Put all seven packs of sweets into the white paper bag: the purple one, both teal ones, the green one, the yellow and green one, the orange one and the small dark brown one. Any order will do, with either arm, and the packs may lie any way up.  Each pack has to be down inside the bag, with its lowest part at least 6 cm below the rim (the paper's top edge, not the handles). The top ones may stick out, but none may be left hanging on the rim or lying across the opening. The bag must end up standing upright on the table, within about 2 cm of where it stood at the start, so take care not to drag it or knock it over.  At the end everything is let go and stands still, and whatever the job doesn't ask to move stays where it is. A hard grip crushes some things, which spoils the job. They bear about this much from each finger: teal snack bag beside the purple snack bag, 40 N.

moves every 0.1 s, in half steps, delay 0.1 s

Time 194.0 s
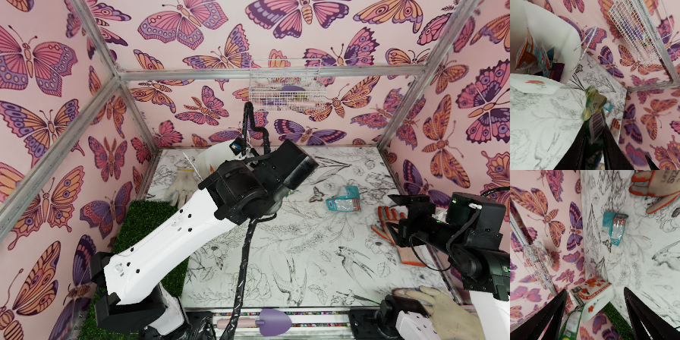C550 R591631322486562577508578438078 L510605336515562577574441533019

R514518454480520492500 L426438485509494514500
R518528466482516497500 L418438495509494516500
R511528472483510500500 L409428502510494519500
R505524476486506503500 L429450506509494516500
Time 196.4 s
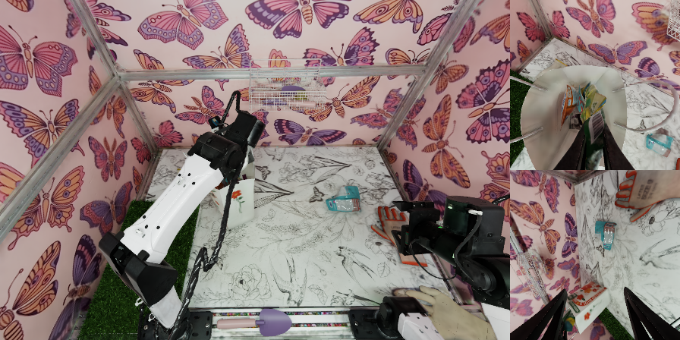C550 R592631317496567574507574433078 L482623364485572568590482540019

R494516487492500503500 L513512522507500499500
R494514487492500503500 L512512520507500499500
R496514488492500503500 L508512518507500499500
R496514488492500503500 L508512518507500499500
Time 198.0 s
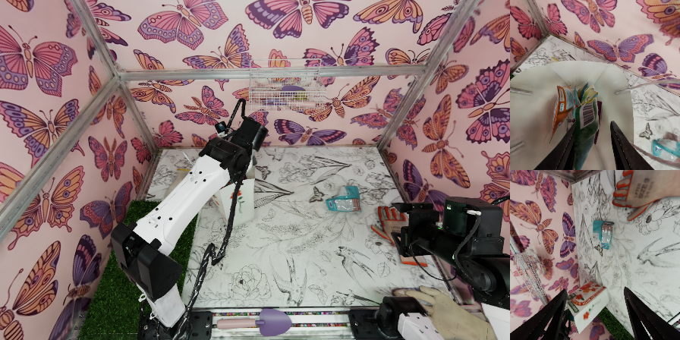C550 R592632316496569573506573432078 L484629368484572568590483539042

R496506494 L502498505
R497506497 L502498505
R497504497 L502498505
R499504497 L502498505
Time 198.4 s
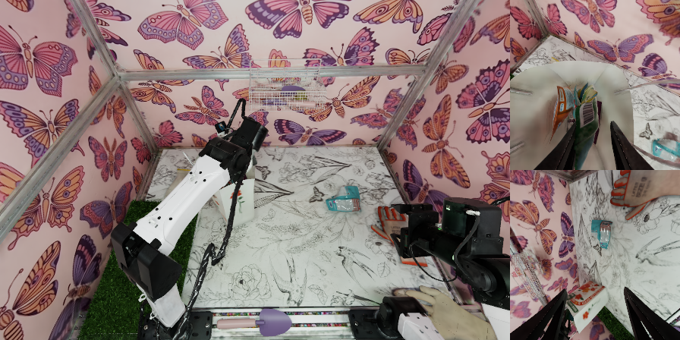C550 R592632315495570572506572431078 L484629368484572568590483539042

R499504497 L502498505
R499504497
R499504497
hold
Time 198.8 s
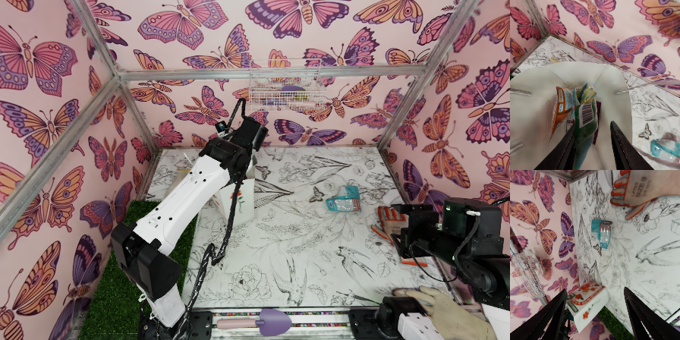C550 R592632315495569572506572431078 L484629369484571568590483539042

R498504499
hold
L500496500
L499494497
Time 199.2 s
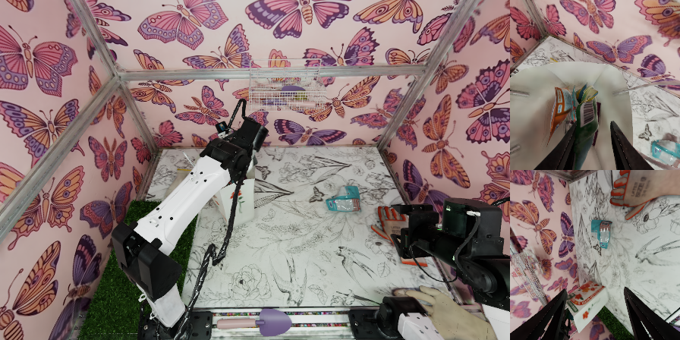C550 R592632315495570572506572431078 L484630369484571569590482539042

L499496497
L499496497
L499496497
L499494497
L499494497
L500494496
L499494497
L499494497
L499494497
L499494497
L499494497
L499494497
L499494497
L509464478498506488500
L518434460498510478500
L540418438496516466500
L559412422496520455500
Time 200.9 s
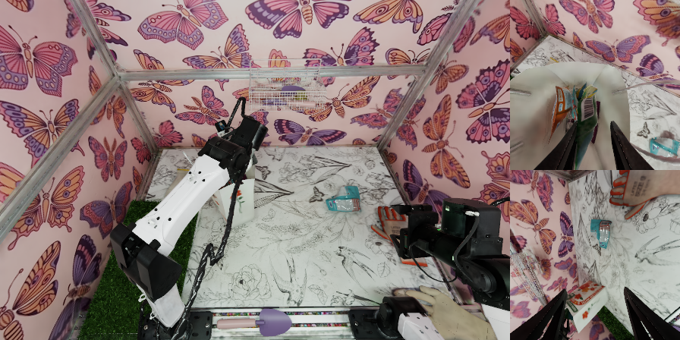C550 R591632315495570571506572430078 L485626368487572569590480538042

L550442434493518465500
L536472454490512477500
L518496477490506487500
L512504486493504491500
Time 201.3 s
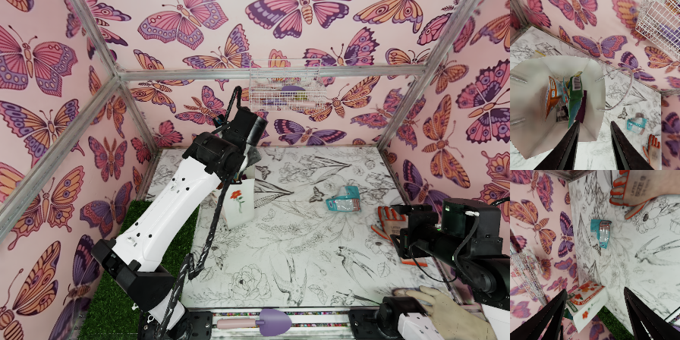C550 R591632315495570571506572430078 L490617360502572569589467531042

L513502490495504491500
L513500490495502491500
L510500491497502492500
L510500491496502494500
